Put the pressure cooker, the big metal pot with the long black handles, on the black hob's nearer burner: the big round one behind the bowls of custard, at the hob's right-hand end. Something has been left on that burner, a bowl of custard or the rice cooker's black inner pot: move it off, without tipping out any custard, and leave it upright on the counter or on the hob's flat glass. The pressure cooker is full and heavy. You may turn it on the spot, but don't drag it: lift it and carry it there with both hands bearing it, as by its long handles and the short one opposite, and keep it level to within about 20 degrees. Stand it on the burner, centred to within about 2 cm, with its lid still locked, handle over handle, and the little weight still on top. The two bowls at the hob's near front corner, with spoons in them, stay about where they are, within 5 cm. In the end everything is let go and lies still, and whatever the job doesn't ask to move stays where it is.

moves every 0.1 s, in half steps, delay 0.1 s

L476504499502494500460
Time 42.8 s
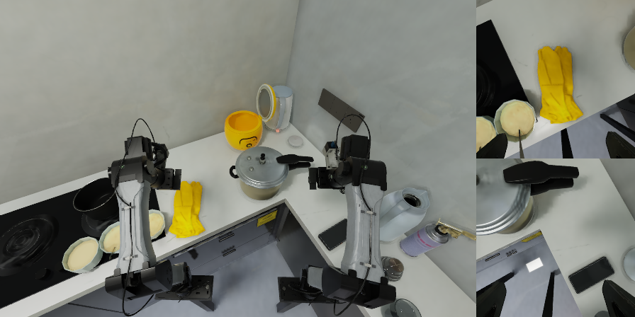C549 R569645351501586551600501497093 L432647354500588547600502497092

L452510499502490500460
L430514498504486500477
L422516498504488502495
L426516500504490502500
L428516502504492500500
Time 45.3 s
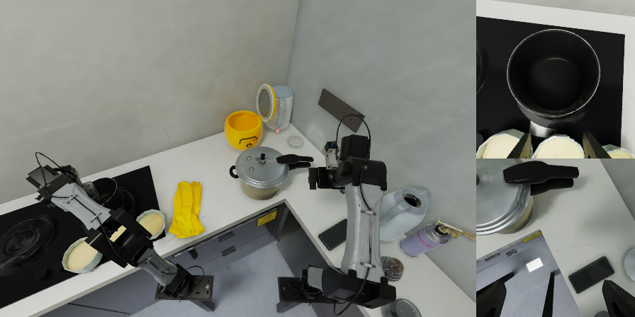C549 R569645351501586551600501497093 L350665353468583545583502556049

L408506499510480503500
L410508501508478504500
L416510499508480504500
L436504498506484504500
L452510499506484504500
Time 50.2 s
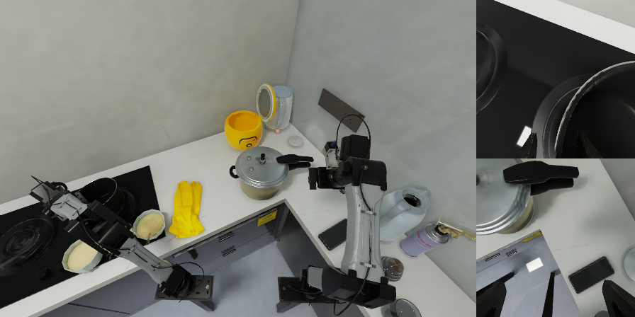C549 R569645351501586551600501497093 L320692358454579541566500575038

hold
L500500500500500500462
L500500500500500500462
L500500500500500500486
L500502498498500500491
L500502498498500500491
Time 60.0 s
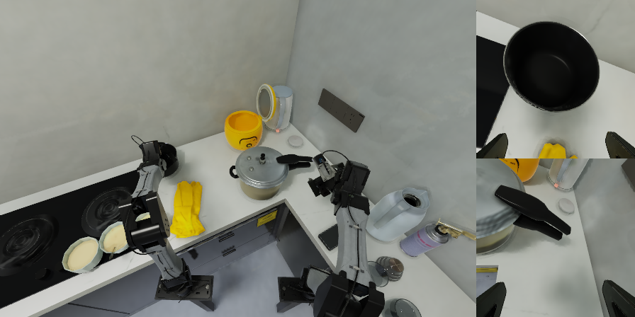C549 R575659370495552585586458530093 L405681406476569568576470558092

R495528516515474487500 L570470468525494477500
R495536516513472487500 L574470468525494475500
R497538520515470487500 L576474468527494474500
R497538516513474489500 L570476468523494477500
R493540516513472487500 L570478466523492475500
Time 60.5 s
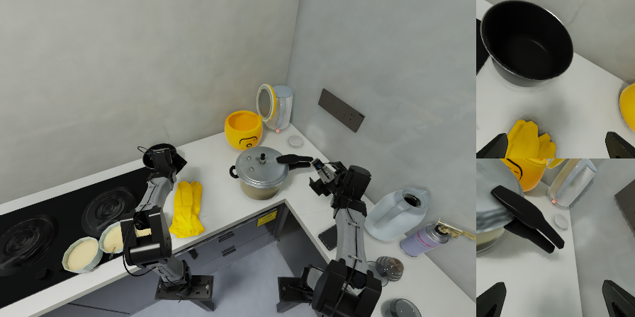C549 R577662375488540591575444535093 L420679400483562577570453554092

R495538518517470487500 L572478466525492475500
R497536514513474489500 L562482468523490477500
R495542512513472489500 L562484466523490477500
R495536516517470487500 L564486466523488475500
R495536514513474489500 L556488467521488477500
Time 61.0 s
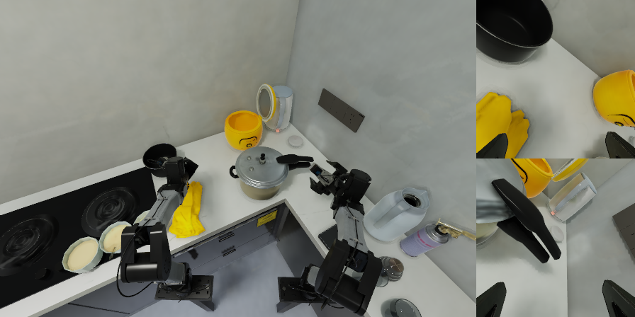C549 R579666380479529593563431536093 L436678394490553584562437547092

R495542512513472489500 L556488469521488475500
R495538514517472487500 L560492467523486475500
R497540510513474489500 L554492469521488477500
R495544510511474489500 L554496469521486475500
R497538512517472487500 L554496469523484475500
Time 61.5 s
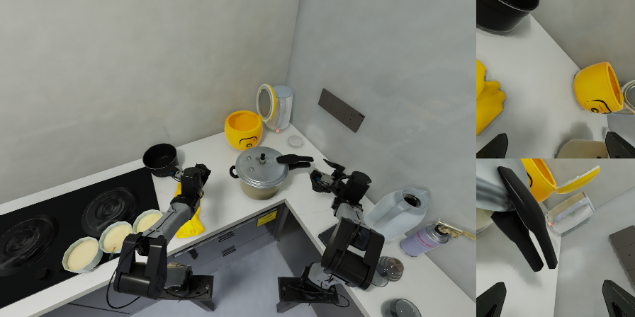C549 R580671385468519593549420534093 L451679388495544590551424540092

R497536510515474489500 L550496469519486477500
R497534512513472489500 L548500469519486477500
R499528516517472485500 L550496471523484475500
R503518518519474485500 L546500471519486477500
R505512520523474483500 L546514471515484477500
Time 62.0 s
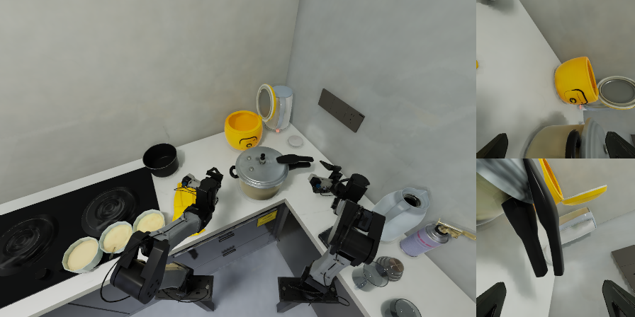C549 R580679389456513589537413531093 L466679383499531595539413529092

R505512522525472483500 L550518471517484475500
R505512520521474485500 L545518473513486479500
R505516518519474487500 L537520474513484479500
R505512516521476485500 L533516478515484479500
R507512516519476487500 L533518480513486481500
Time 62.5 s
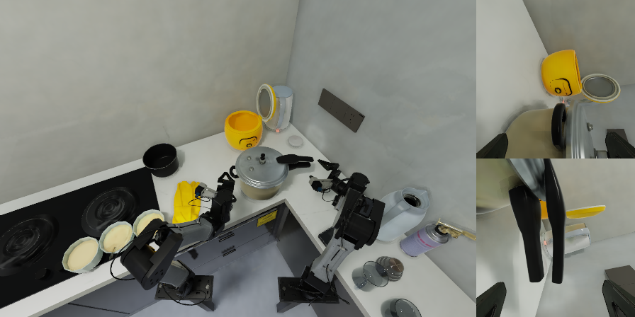C549 R581682394444506583523405522093 L480681378499520598525405519092

R504510508514482491500 L517518485507488488500
R507510512515480489500 L510514493511488485500
R509512516517478487500 L506512502515490481500
R511516517517478485500 L506520504511492483500
R506512508513484489500 L502520500506494492500
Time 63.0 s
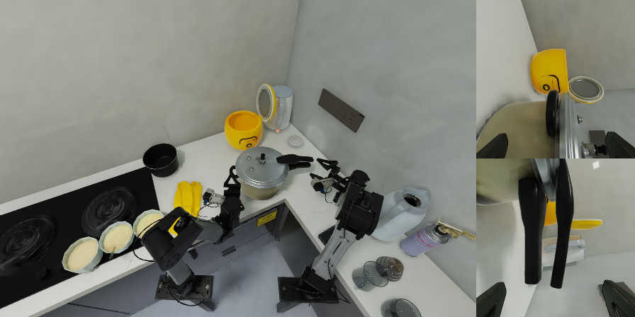C549 R582685397435502576513402513093 L485683377496509599512401510092

R504508506514486491500 L500512502506494492500
R506508508512486491500 L498508508507496490500
R509514510510486493500 L499510512507496488500
R509514510510484491500 L499508514509496487500
R509514510510484491500 L501504516509496487500
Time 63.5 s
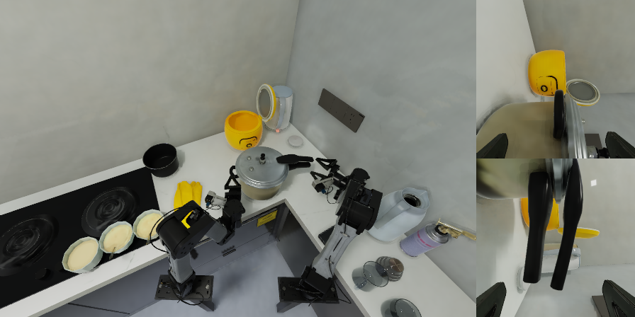C549 R583686400429500570505400505093 L486686379495505600506400505092

R506510506508488494500 L499500512508496492500
R506508500504494498500 L497494510506496492500
R504508498 L494488508504496494500
R506508498 L494488508504498494500
R506510500 L496488508504498494500
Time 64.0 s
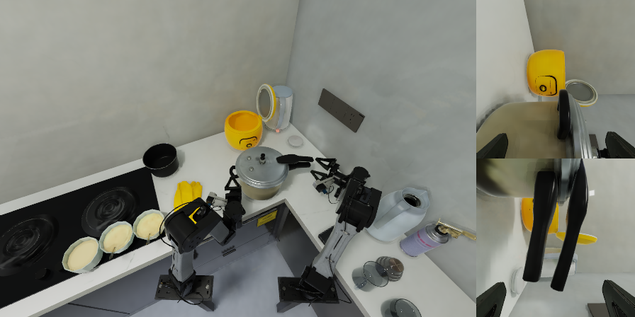C549 R583686401425499566501400499093 L487688379495503600503400503092

R506510500 L496488508504498496500
R506508500 L496488508
R504502500 L496492504
L498494502
hold
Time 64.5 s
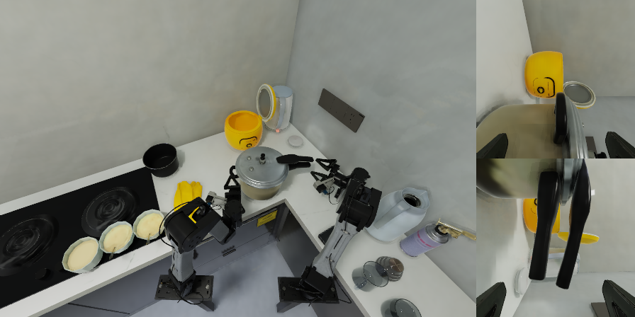C549 R583687400425499566502400501093 L486687380493502600502400502092

hold
hold
R491500511500496500500 L499496518500500498460
R479502521500492500500 L496494534500500498460
R470502528500490500500 L496498544500500500479
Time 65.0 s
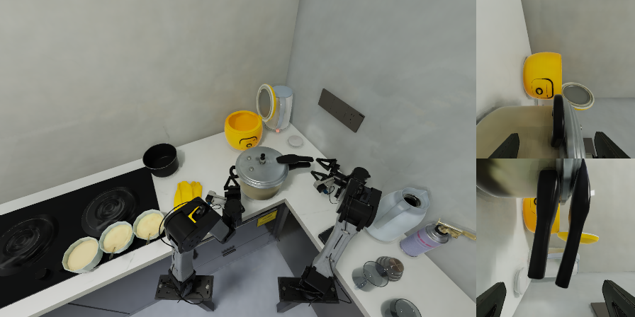C549 R584687401425499566502400501093 L485686382492501600501400501062

R465504526498490500500 L502506540
R463506524496490500500 L508514532494506504500
R471504520500494498500 L509514526494506504500
R475502515506494496500 L509512522496506504500
R477504515504496498500 L509514520496506504500
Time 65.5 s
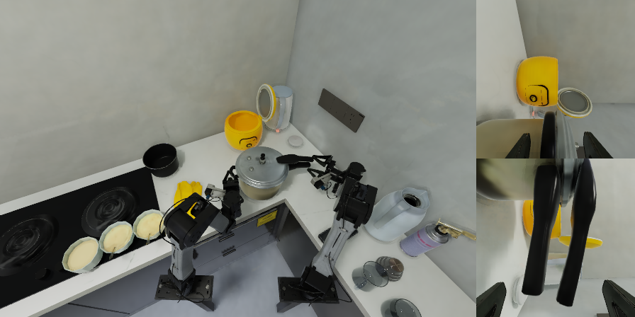C549 R580688406422499562503400503093 L484683389490500600499400499050

R479504515 L507518518494506504500
R479502515500496500500 L507516518494506504500
R479500515 L507514520496504504500
R481500513 L509516514496504504500
R484502509 L508518508494504504500
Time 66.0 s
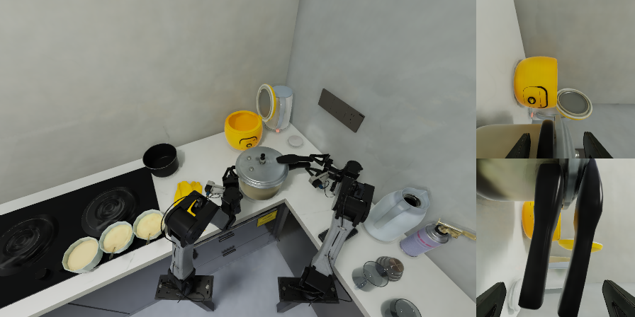C549 R578688407420499560502400501093 L484683393491499600499400499050

R488504507 L508516502494504504500
R490504505 L508516502496504504500
R490504505 L506512502496504504500
R490502505498498500460 L506514502496504504460
R494502504498498500460 L506510500496504502460
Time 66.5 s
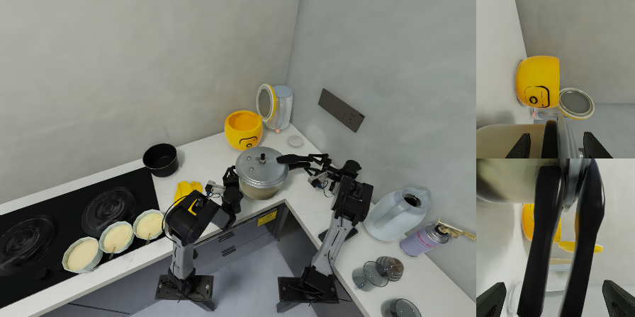C549 R577688408419499559502400502082 L484684393492500600500400500040

R498498502504500498478 L504510500498502502479
R498502500504500498493 L502496500
R498504498502500498493 L502496500
R498502498502500498493 L502496500
L502496500
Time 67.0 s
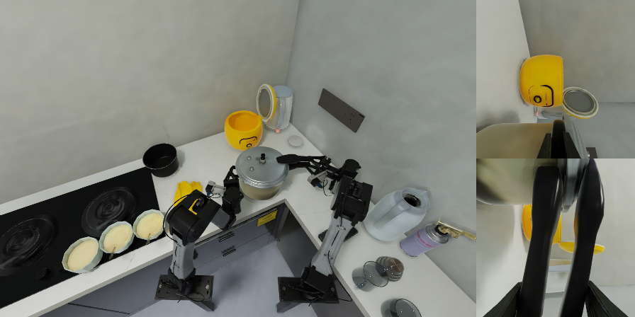C549 R576688408419499559503400503057 L485686393492502600501400502012

L502496500
L502496500
L502496500
L502496500
L502496500
L502496500
L502496500
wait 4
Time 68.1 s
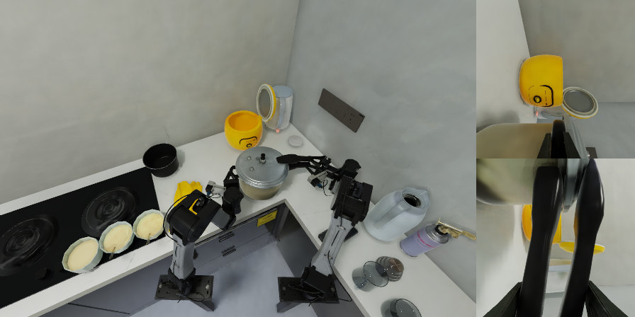C549 R576688408419499559503400503057 L485686394492502600501400502012

hold
hold
R500478498502500500506 L502474500500502500506
R500454498 L502450500
R498416500 L502408500
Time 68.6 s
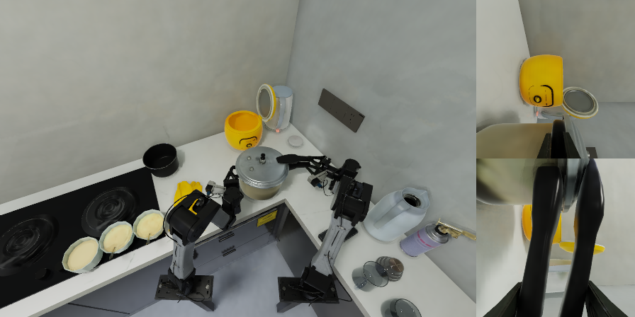C549 R576688408419500559503400503057 L485686394492503600502400503012

R498376500 L502370500506500496500
R500334500506500498500 L502332500514498491500
R500334500516500493500 L502346502521498487500
R502336502527500486500 L502358506527498480500
R502350502529498486500 L500372506529496480500
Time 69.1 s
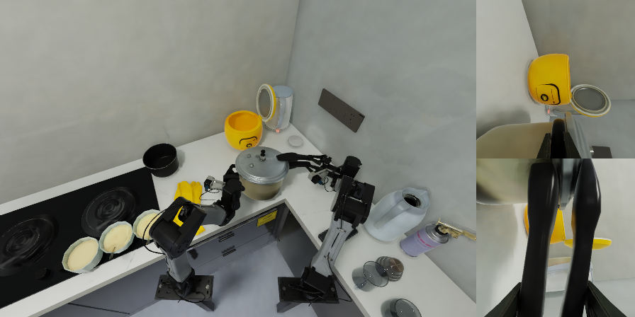C549 R576685408420502560508401515055 L484681393493514599510402515013

R500322500527496486500 L502338506527496482500
R500326500527496488500 L502340506527496482500
R498324498533494486500 L498342504531496480500
R498336496533494486500 L496354502533496478500
R496356492527494486500 L496366502531496480500
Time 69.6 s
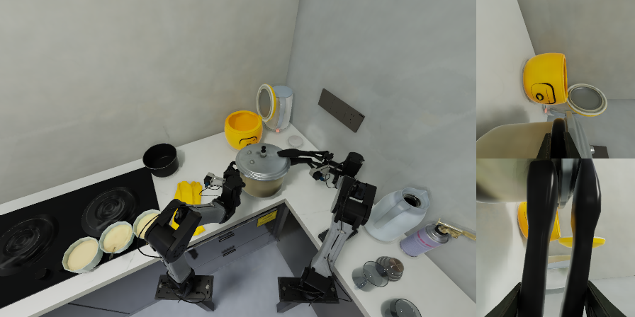C549 R577680410421502562508401514055 L485676393494515599510402515013

R483340489525494489500 L484348499529496480500
R483340489527494486500 L484348499529496480500
R485346491527494488500 L486356499529496480500
R477348489525494489500 L478356499527494482500
R453366483520494491500 L454362495525494485500
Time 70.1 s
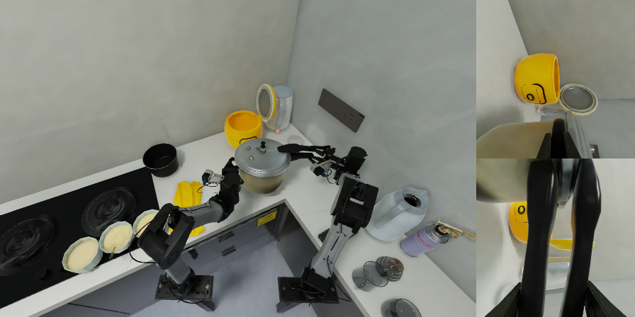C549 R576671410421502562507401511055 L484669393495513599509401513013

R427364478520494491500 L427360490525496483500
R437370478524496491500 L437370489525496483500
R449390475520496491500 L451384487525496485500
R444416469516496493500 L445406481521498487500
R426432466514498495500 L427420478519498487500
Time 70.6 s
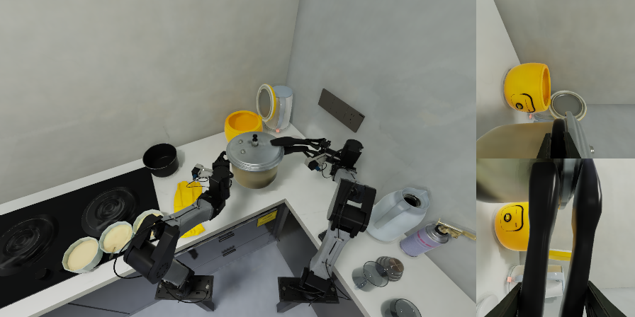C549 R567660409421501561505400508055 L475659393494511599507401511013

R406432465514496495500 L406420473519498487500
R428426472516496495500 L431416478521498487500
R430422470518498495500 L435416478523500487500
R428426466518500495500 L431420476523502487500
R414430463518500495500 L416424471521502487500
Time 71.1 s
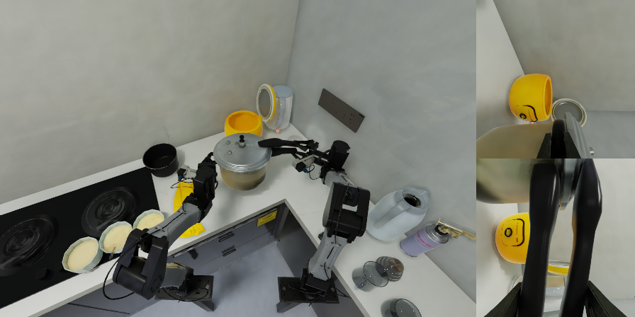C549 R554660407421503561504401510055 L462659392493512599506401513013

R434432472518498495500 L439424475523500489500
R438430471520498497500 L441422477525502489500
R434432470520500497500 L435422478523502489500
R418432467520500497500 L420422472524504491500
R438430471520500497500 L443420475526502491500
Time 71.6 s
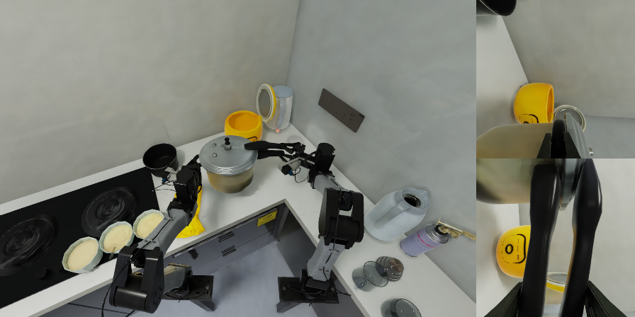C549 R538660403421505561503401512055 L445660389494515599504401515012

R440430471522500497500 L447418477528502492500
R436432472522500497500 L441418477526504493500
R422432468522500499500 L424420472526504495500
R442432473522500499500 L447418475528502496500
R444434473522502499500 L451416477528504496500
